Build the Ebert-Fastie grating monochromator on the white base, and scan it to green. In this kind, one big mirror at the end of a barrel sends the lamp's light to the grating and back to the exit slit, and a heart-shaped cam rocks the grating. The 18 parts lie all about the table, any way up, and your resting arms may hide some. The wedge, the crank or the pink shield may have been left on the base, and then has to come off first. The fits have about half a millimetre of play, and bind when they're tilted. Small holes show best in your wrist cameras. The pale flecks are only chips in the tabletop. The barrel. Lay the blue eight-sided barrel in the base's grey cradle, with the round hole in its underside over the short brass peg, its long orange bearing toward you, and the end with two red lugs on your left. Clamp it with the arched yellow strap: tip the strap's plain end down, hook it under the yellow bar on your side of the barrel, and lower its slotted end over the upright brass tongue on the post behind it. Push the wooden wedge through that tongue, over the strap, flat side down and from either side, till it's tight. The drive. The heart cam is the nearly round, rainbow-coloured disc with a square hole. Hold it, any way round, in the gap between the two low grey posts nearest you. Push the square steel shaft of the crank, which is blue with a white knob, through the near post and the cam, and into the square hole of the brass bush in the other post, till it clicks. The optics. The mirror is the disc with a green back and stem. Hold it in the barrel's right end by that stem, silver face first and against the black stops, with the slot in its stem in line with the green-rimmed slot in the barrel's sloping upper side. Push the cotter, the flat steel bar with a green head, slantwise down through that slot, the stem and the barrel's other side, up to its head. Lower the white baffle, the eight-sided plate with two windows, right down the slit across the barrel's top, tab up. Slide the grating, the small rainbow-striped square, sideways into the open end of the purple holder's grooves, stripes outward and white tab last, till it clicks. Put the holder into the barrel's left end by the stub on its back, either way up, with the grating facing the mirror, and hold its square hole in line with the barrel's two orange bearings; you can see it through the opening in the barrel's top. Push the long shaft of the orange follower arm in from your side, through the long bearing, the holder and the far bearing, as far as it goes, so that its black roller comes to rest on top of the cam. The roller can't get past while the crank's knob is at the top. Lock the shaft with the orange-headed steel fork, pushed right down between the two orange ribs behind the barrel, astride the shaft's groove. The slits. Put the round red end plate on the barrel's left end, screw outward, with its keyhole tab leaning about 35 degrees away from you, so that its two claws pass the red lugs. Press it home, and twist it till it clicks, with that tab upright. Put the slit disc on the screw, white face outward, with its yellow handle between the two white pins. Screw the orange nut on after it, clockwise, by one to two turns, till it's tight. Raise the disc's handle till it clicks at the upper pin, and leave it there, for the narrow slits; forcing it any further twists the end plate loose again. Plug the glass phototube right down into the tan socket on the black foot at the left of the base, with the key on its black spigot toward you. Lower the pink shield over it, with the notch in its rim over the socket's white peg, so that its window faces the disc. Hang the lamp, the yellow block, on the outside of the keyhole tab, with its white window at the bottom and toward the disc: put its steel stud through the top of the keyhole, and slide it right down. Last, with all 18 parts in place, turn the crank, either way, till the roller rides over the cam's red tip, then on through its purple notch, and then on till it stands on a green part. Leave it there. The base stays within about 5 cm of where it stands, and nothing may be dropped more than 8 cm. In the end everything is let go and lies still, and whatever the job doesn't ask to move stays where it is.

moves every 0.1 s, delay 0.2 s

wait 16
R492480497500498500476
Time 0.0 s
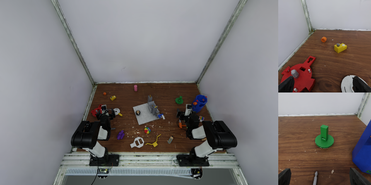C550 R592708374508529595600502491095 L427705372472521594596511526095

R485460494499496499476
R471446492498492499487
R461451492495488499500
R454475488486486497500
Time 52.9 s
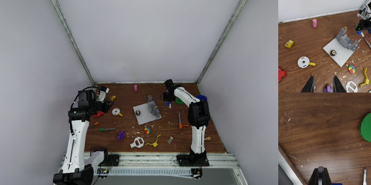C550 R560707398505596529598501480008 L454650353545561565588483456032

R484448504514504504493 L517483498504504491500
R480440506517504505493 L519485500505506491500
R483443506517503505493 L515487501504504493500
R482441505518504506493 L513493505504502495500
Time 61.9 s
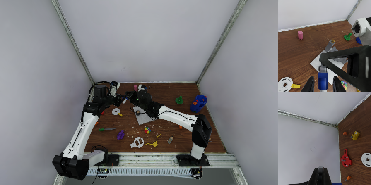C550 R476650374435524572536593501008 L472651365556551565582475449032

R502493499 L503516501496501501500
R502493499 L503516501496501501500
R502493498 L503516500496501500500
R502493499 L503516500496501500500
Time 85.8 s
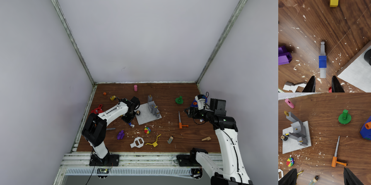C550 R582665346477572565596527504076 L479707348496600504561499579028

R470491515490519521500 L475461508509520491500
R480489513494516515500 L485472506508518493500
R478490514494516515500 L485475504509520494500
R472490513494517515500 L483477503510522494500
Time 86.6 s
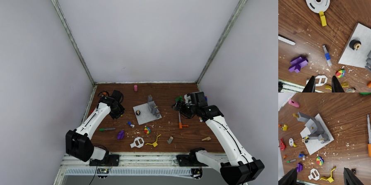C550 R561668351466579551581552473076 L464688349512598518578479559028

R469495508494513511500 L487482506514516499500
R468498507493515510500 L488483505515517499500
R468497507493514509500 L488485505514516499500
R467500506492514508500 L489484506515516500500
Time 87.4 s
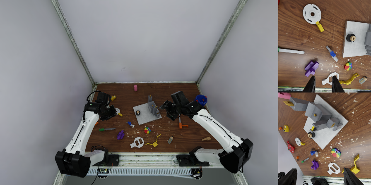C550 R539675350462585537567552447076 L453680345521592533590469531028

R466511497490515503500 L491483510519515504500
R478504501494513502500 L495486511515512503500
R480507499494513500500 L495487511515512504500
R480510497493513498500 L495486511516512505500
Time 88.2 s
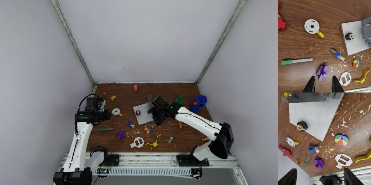C550 R519687343469592522556536426076 L446675341522585548596472504028

R494526491489510487500 L493484510521514510500
R498527491489509485500 L492484511521515512500
R500521494492507487500 L494486511519512510500
R506521493492505485500 L495487514519512511500
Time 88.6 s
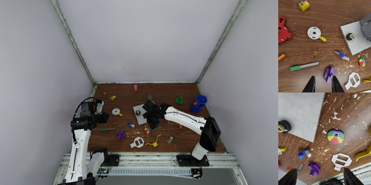C550 R513697339480597511553521418076 L443673339521579557598480491028

R510518494492504485500 L496491516519512511500
R510517496492504485500 L495494516518511511500
R510512496494503488500 L496491517515508508500
R511510497497502491500 L498486517513506506500
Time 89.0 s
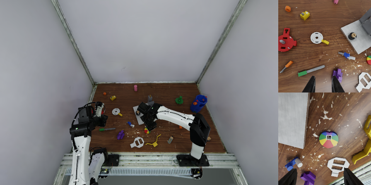C550 R511705337491600502552506415076 L441673338520574565598491480028

R509507498499501494500 L499484517511504504500
R507508500500501495500 L499486516510503502500
R507511500500501495500 L499487515509502501500
R508514500500501495500 L500487514508502501500
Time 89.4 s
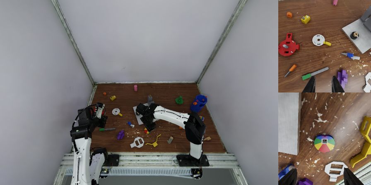C550 R512708336497600498551500414076 L440674338519571567597497475028

R508515500500501495500 L499487514508502501500
R507515500500501496500 L499487514508502501500
R506512501500501496500 L499487514508501501500
R506509501500501496500 L499488514508501501500
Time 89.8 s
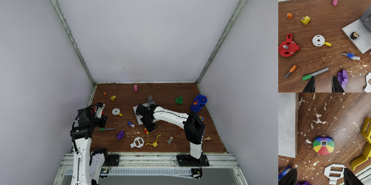C550 R512711336497600498551500414076 L440674339519571568597498475028

R506506501500501496500 L499488514508501501500
R507505500500501496500 L499488514508501501500
R508505499500501495500 L499488514508501501500
R508504499500501496500 L499488514507501500500
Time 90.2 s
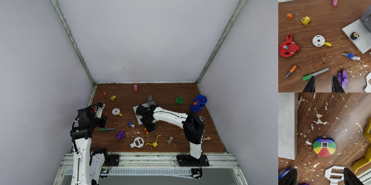C550 R512713337497600499551500414076 L440673339519571568597498474028

R507504499499501496500 L499489512507501500500
R507504499499501496500 L499490511506501500500
R506503499499501496500 L500490511506501500500
R506503499500501497500 L499491511506501500500
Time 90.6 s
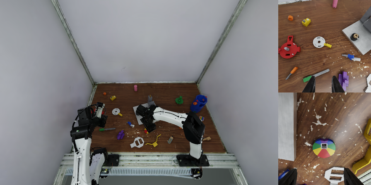C550 R512713337497600499551500414076 L440673339519570569597499474028

R506502499500500497500 L499491511505501500500
R506502500500500497500 L500491510505501500500
R506501500500500497500 L499491510505501501500
R506501500500500497500 L499491510505501500500
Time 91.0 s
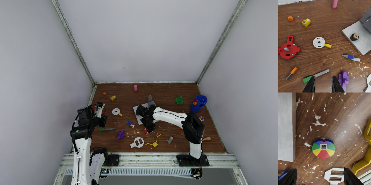C550 R513714336498600498551500414076 L440673340519570569597499474028

R505501500500500497500 L499491510505501500500
R505501500500500497500 L500491510505501500500
R506501500500500497500 L500491510505501501500
R506501500500500497500 L499491510505501501500
R505501500500500497500 L499491510505501501500
R505501500500500497500 L498491510505500501500
R506501500500500497500 L499491510505501501500
R506501500500500497500 L499491510505500500500
R506501500500500497500 L498491510505500501500
R506501500500500497500 L499491510505500501500
R506501500500500497500 L498491510505500501500
R505501500500500497500 L498491510505500501500
R505501499 L498491510505500501500
R503501499 L498491510505500501500
R503501499 L498491510505500501500
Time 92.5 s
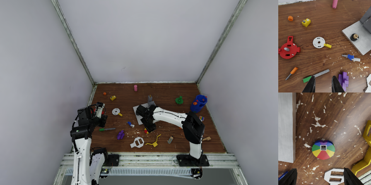C550 R513714337499600499551500414076 L440673340519569569597499474028

R502501499 L499492509505500500500
R502501499 L499494507504500500500
R502501499 L500495505
R502501499 L500497503
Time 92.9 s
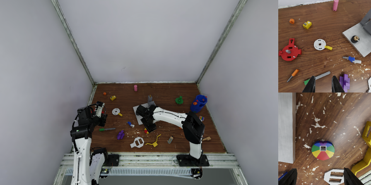C550 R514714337499600499551499414076 L440671341519568571597500474028

R502501499 L500498502
L500499502
L501499501
L501499501
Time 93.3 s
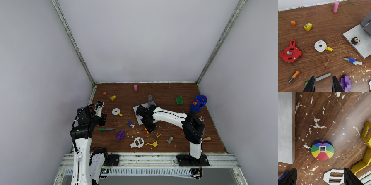C550 R514714336500600499551499414076 L440671342519567572597501474028

hold
hold
hold
L501499501
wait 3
R499507500
R498515500
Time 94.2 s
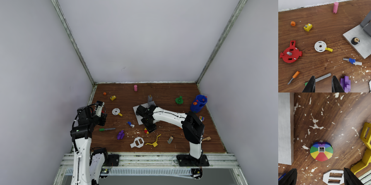C550 R514714336501600498551498414076 L440671342519566572597501474028

R498522500
R498525500
R497520500
R495515502
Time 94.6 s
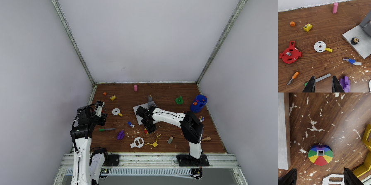C550 R515718336502600498551497414076 L440671342520566572596500474028

R495512502
R496512501
R497512500
R498510500
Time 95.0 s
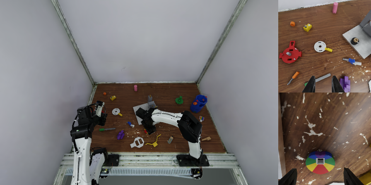C550 R514722336502600498551497414076 L440671342520566572596500474028

R497510500
R498511500
R498510500
R499508499
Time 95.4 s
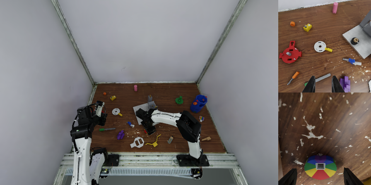C550 R514725336501600498551498414076 L440671342520566572596500474028

R498504500
R499503499
R499503499
R499503499
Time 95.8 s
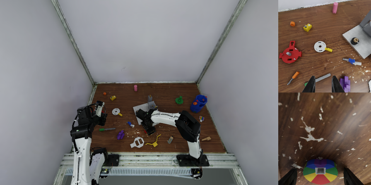C550 R514727336501600498551498414076 L440671342520566572596500474028

R499502499
R499502499
R499502499
R499502499
R499502499
R499502499
R500502499
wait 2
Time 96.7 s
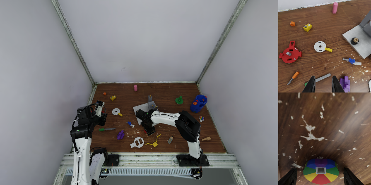C550 R514727336501600498551498414076 L440671342520566572596500474028

hold
R500500500500500500463
R501500500500500500463
R500500500500500500481
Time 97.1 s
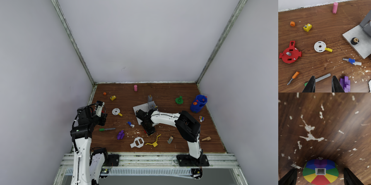C550 R514727336501600499551498414067 L440671342520566572596500474028

R500500500500500500489
R500500500500500500489
R500500500500500500489
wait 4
R500494500 L505492512503502497500
R500488500 L511484524507503493500
R500483500 L515476534510504490500
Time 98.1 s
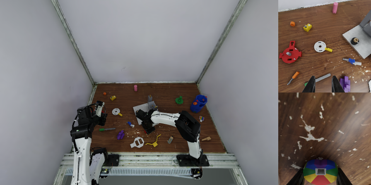C550 R514727336501600499551498414051 L440671342520566572596500474028

R500477500500499500490 L521471539514505488500
R498472501 L524469540516506486500
R498469502 L526470540516506486500
R495460505505498507490 L529473538515507485500
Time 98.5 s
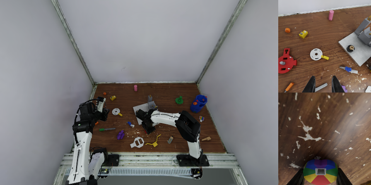C550 R514726336502600497551497414051 L444668351528561575595493470028

R491451508509498512490 L533476536514508484500
R489446510511498515490 L531480532513508485500
R488444512513497516490 L533481527512509485500
R488446514514497516490 L535482525512509484500
